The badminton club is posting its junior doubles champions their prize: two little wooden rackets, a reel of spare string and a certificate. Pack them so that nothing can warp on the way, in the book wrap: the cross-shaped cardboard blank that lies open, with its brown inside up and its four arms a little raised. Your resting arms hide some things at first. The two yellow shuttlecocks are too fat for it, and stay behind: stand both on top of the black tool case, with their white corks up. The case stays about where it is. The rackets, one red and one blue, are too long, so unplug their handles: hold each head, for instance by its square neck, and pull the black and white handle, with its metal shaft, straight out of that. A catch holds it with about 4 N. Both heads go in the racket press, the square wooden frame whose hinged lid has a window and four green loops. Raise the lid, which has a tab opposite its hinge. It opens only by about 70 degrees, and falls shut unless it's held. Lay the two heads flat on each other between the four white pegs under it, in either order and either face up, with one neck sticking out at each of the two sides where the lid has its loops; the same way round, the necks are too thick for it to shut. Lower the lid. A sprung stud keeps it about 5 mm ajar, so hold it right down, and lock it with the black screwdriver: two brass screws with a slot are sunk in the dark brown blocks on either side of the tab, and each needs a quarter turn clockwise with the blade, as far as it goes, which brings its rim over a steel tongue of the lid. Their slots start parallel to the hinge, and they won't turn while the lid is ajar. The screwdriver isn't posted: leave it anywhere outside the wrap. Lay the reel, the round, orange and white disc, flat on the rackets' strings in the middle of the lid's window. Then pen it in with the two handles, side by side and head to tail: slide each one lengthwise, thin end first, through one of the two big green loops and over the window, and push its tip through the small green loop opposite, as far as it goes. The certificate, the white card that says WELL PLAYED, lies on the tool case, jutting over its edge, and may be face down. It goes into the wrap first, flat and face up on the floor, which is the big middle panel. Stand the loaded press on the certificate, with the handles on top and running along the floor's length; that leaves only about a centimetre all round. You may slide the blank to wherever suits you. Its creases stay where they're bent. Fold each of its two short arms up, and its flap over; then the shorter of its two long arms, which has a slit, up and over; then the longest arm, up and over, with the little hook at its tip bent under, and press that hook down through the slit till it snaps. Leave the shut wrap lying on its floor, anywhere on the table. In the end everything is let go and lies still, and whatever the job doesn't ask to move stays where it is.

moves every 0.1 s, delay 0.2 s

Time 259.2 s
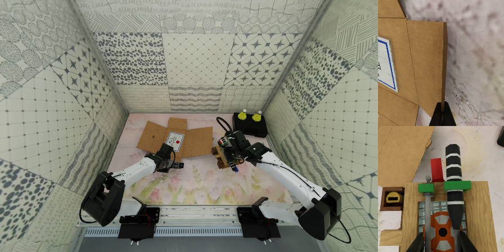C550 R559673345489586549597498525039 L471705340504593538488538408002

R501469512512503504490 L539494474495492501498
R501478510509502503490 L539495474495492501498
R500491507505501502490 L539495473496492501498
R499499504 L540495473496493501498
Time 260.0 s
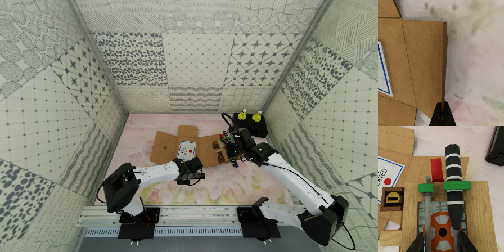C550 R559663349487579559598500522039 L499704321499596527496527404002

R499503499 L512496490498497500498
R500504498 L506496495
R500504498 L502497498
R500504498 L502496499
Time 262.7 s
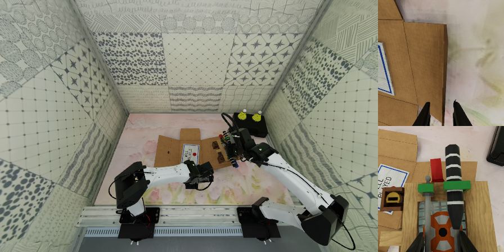C550 R559664349486580559598500522039 L506700316497597523499523403025

L497449554489488483491
L484465567484486482500
R491502502499502499490 L477481570481489481500
R482504505499503500490 L480491568480492479500
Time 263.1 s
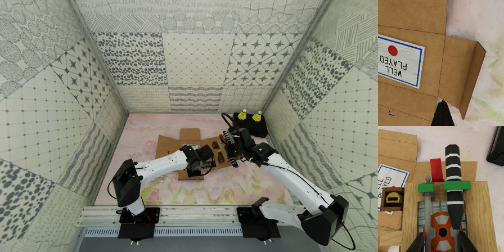C550 R559664349486580559598500522039 L507683333511598519517517403000

R464507512500507500490 L483499564480494476500
R448504518502510501490 L485500561481495474500
R438499525505513502490 L485500559483494472500
R437496529507516503490 L486499558485494470500
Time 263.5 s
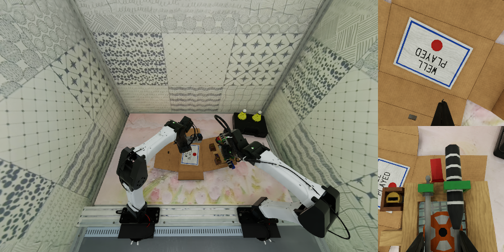C550 R550671349490584554598498522039 L497682360528596504534494406000

R441496529507518503490 L487501558488493467500
R443498527507519503490 L488503560491492465500
R452504522506517502490 L489505562495491464500
R460510516505515500490 L490504564499491464500
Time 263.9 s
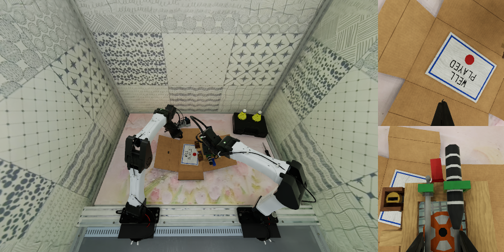C550 R527674357493582556599500513039 L489685383553585500541474413000

R474519510504512498490 L491516557497490464500
R482524508504509498490 L491528552495489465500
R486527506504507498490 L494539535491491470500
R485528507504506498490 L496543523489493475500
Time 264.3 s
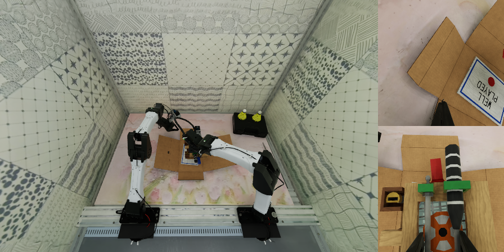C550 R514683361497582557600500505039 L483694402576565506542458420000

R487524506505505498490 L501528512493496482500
R490519504504504498490 L503512508498498488500
R495507503504503498490 L504497506502500491500
R500499502505503498490 L504494504503500493500
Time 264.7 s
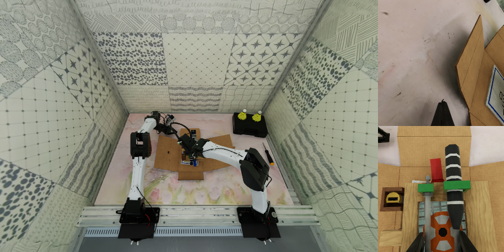C550 R509693362498582557600501503039 L480709407585553505540442429000

R502496501504503497490 L502496502501500494500
R504497500504503497490 L502497501500500495500
R505498499503503496490 L502497500500500495500
R505498499503503496490 L501497500500500496500
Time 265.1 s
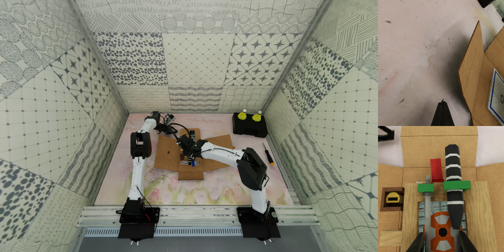C550 R507693363497581558600502502038 L481708408586551507539443428000

R505499499502503496490 L501499500500500497500
R505500499501502497490
R504500499500501497490
R503500500
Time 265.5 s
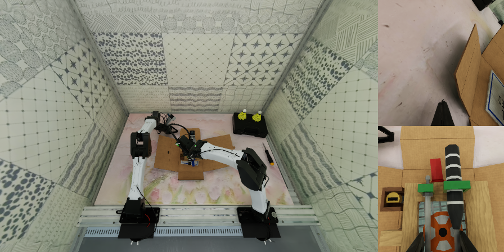C550 R508692363499580560600501500038 L482707408588548507537442427000

hold
hold
R498498501
R497497501
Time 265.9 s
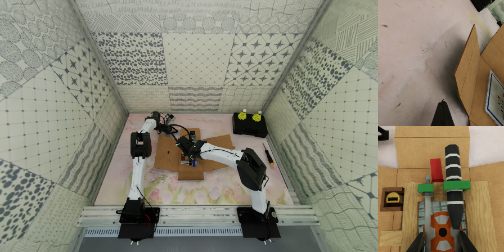C550 R509693363502580560600498500038 L482707408588547506537442427000

R498497501
R498498501
hold
hold
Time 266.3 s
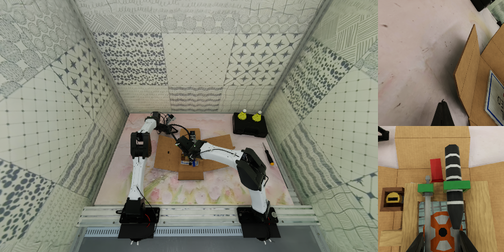C550 R509692363502580560600498500038 L482707408588547506537442427000

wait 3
R498502500
R498505500500500501490
R496510500501501501490
R494514500
R495518499
R497520499500501501490
R501520498
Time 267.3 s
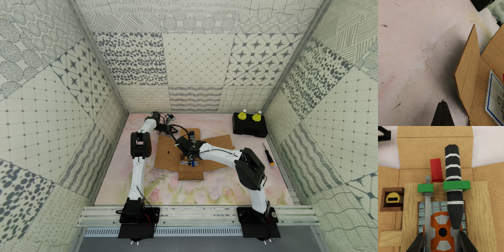C550 R507695363501580560600499500038 L482707408588547506537442427000

R504521496499501500490
R505523494497501499490
R505522494497501498490
R504519494497501499490
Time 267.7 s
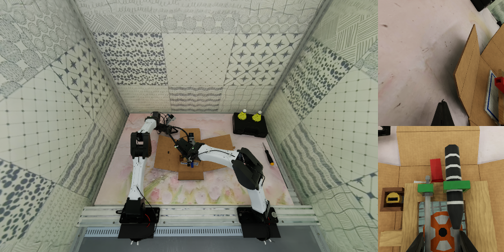C550 R506698363500580560600500500038 L482707408588547506537442427000

R505519493497500499490
R505518493496500499490
R505520492496500498490
R506520491495499498490
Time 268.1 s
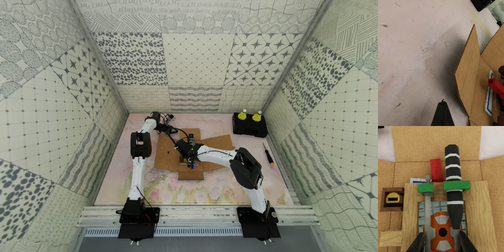C550 R506700363501580560600500499038 L482707408588547506537442427000

R506521491495499498490
R507523490495499497490
R507523490494499497490
R508522490494499497490
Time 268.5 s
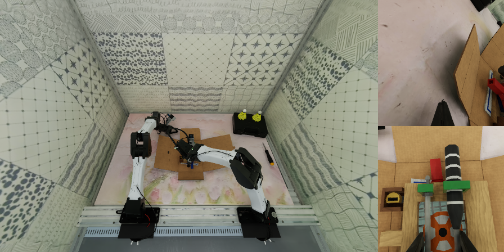C550 R506701363500580560600500499038 L482707408588548506537442427000

R508522489494499497490
R508522490494499497490
R508522489494499497490
R508522489494499496490
R508520490494499496490
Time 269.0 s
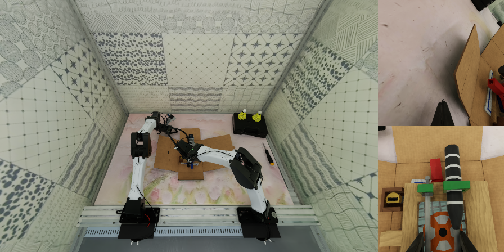C550 R506701363500579561600501499038 L482707408588548506537442427000

R507520490494499496490
R507520490494499496490
R507520490494499496490 L503502500
R507520490494499496490 L507505500
R507520490494499496490 L515508500
R507520490494499496490 L524510502
R507520490494499496490 L533505503
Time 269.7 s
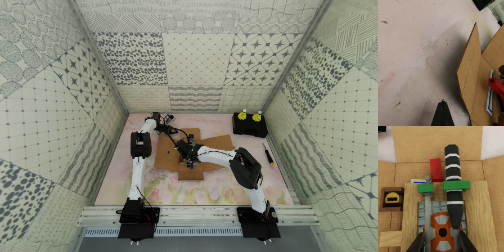C550 R506701363500579561600501499038 L482709407588548506537441428000

R507520490494499496490 L540506501
R507519490494499496490 L537507498
R507519490494499496490 L500500500500500500500
R507520490494499496490 L500500500
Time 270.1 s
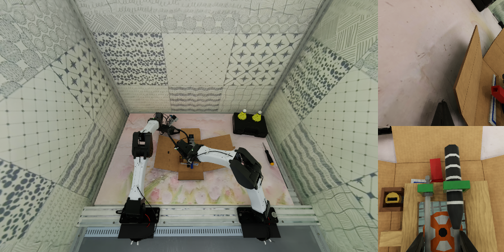C550 R506701363500579561600501499038 L486709408588547507537442427000

R507520490494499496490 L496500499
R507520490494499496490 L498500500
R508519490494499496490 L497500499
R507520490494499496490 L499499499498500500500
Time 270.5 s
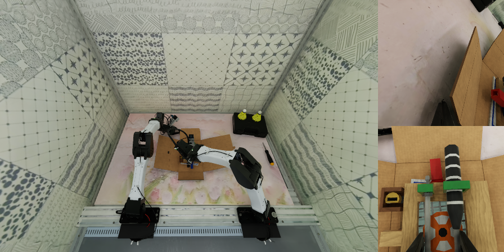C550 R506701363500579561600501499038 L488709408588547507536443427000

R507520490494499496490 L501497499
R507520490494499496490 L507495499498501500500
R507520490494499496490 L514493500
R507520490494499496490 L518491501
R507520490494499496490 L522490500
R507520490494499496490 L521479496
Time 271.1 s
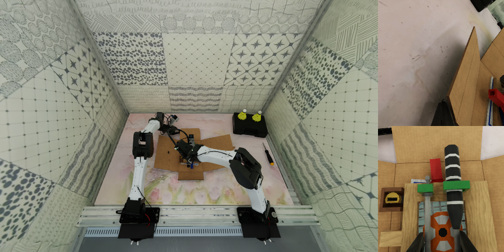C550 R506701363500579561600501499038 L489709408588548506537441429000

R507520490494499496490 L519469493
R507520490493499497490 L514457488
R508520490493499496490 L512447486503502499500
R507520490493499496490 L511443482505502498500
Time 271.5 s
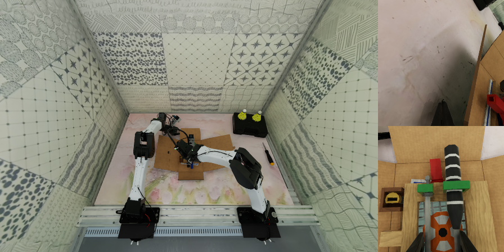C550 R506701363500579561600501499038 L492709405587549504538438431000

R507520490493499496490 L510443479505502498500
R507519490494499497490 L510451476505502497500
R507519490493499496490 L511456479505502497500
R507520490493499496490 L511465484505502497500
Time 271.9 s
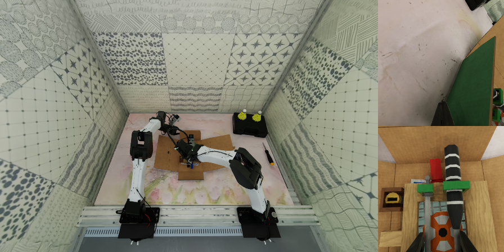C550 R506701363500579561600501499038 L492699399586550504539439431000

R507520490493499496490 L511472490505502497500
R507520490493499496490 L509477491504502497500
R507519490493499496490 L509479487503502497500
R507520490493499496490 L509479482502502497500
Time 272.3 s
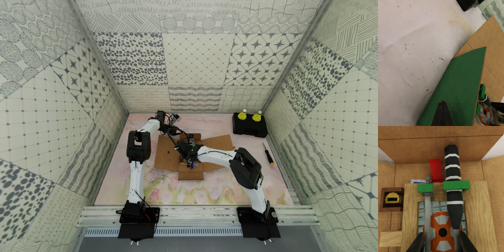C550 R506701363500579561600501499038 L492695396586550506539441429000

R507519490493499496490 L510480478501502497500
R507520490493499496490 L510482476499502497500
R507520490493499496490 L511485476498502497500
R507520490493499496490 L511491479498502497500
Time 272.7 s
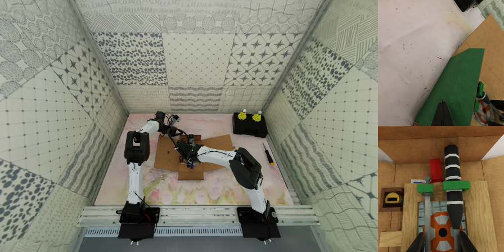C550 R506701363500579561600501499038 L492694393586550508539443428000

R507519490493499496490 L511495481499502497500
R507520490493499496490 L510500484498502497500
R507520490493499496490 L509505484497503497500
R507520490493499496490 L509510485495503498500
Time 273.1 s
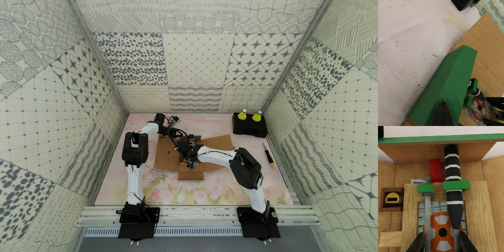C550 R506701363500579561600501498038 L492694390587549510539446426000

R507520490493499496490 L509515485494503499500
R507520490493499496490 L508517485493502500500
R507520490493499496490 L508519485492502500500
R507519490493499496490 L507518485492502501500
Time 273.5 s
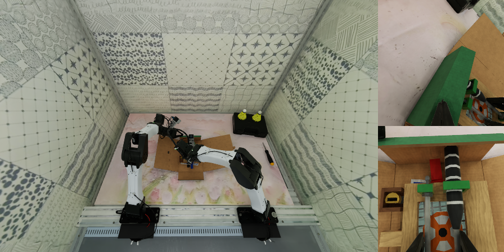C550 R506701363500579561600501498038 L493694390588546510537447424000

R507520490493499496490 L507518485491501501500
R507520490493499496490 L507518485491501501500
R507520490493499496490 L506518485491501502500
R507520490493499496490 L506518485490501502500
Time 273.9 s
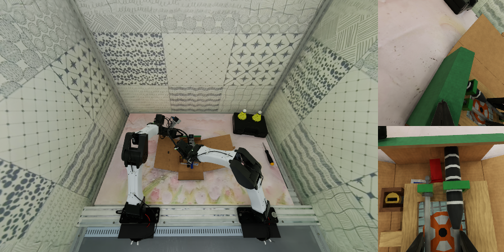C550 R506701363500579561600501498038 L493694391589545511536447423000

R507519490493499496490 L506518485490501502500
R507520490493499496490 L506518485490501502500
R507519490494499497490 L506518485490501502500
R507519490494499497490 L506514487490501502500
R507519490493498496490 L505510489490501502500
R507519490493499496490 L505501491490501502500
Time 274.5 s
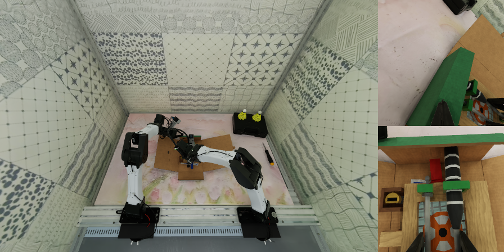C550 R506701363500579561600501498038 L493694391589545511536447423000

R507519490493499496490 L504493494491501502500
R507519490493499496490 L504490492492501502500
R507519490493499497490 L504489491495501501500
R506519490494499497490 L503491493
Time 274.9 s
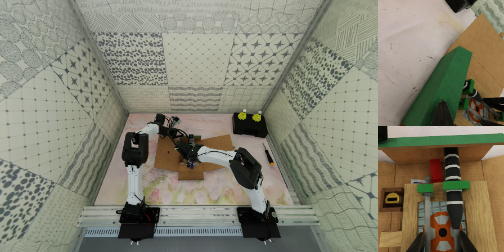C550 R506701363500579561600501498038 L494693389588547507536442427000

R506519491494499497490 L503492493
R507519490493498496490 L503496491
R507519490493499496490 L503500488
R507519490493498496490 L503504487
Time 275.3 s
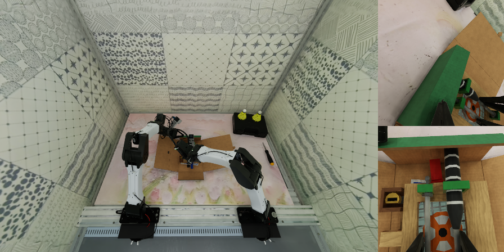C550 R506701363500579562600501498038 L494693388588547506536442427000

R507519490493498496490 L503506487
R507519490493499496490 L503504491
R507519490493499496490 L502502496
R507519490493499496490 L500504499
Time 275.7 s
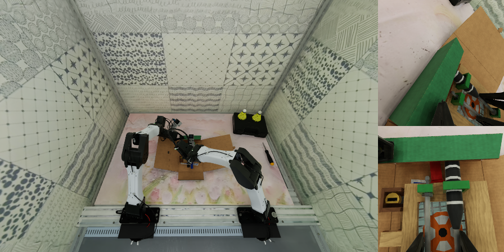C550 R506701363500579562600501498038 L495696384589546504535439429000

R507519490493499497490 L499503502503499502500
R506519490493498497490 L498500507505499502500
R506519490493498497490 L498501509506498501500
R507519490493499496490 L498503509506498501500
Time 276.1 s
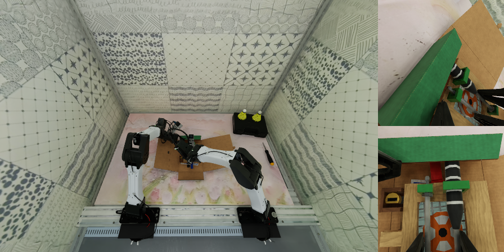C550 R506701363500579562600501498038 L495698382589546502534437430000

R508519490493499496490 L498503509506498502500
R508519490493499496490 L498499511506499502500
R507519490493499496490 L499496512506499501500
R507519490493498496490 L499496512506499501500
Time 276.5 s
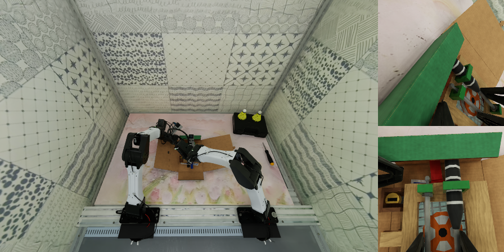C550 R506701363500579562600501498038 L495700381588547502535437431000

R507519490493498497490 L499496512506499501500
R506519490493498497490 L499496512506499501500
R507519490493499496490 L499496512506499501500
R508519490493499496490 L499496511506499501500
R507519490493499496490 L499498507504499500500
R507519490493498496490 L499499503
